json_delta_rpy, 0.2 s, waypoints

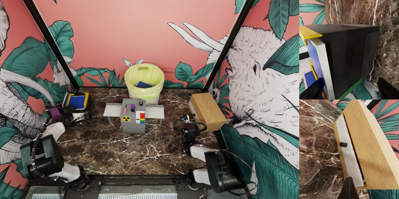R 323 -356 94, 79 -47 -38, -13 -74 66, 0. L 388 442 120, 75 10 -66, -65 -7 -75, 86. Camera -122 -35 904, 63 -3 -77, -1 -100 3

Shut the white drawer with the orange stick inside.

{"right": {"position": {"x": -0.1, "y": 0.0, "z": -0.2}}, "left": {"position": {"x": 17.6, "y": -2.8, "z": -20.5}, "rotation": {"roll": -2.0, "pitch": 3.6, "yaw": -0.1}}}
